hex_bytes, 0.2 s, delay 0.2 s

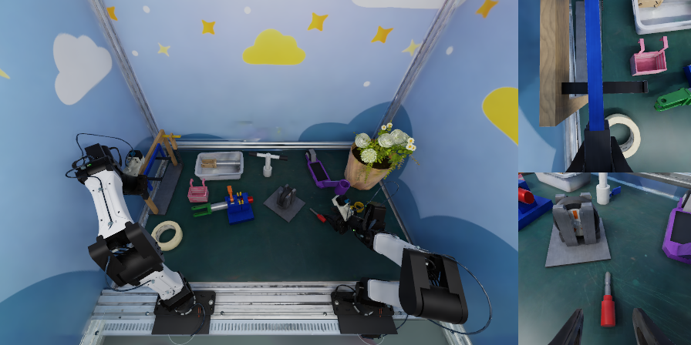R 296 780 449, -56 48 68, 77 0 64, 44. L -417 627 464, 0 88 48, 100 1 -2, 16. Camera 870, 0 76 65, 100 0 0

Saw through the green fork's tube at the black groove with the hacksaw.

8008008008008008008C77D87EC84A7F38087F2FFF
